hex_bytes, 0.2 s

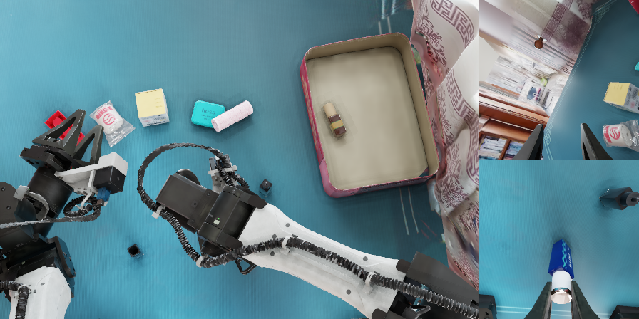R -5 970 106, 2 100 4, 98 -3 21, 19. L -219 884 260, 41 14 90, 44 83 -33, 37. Camera 1058, 0 97 23, 100 0 0

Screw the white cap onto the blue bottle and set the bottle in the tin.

7F97F78018097FFD5DF098008008008008008009A4
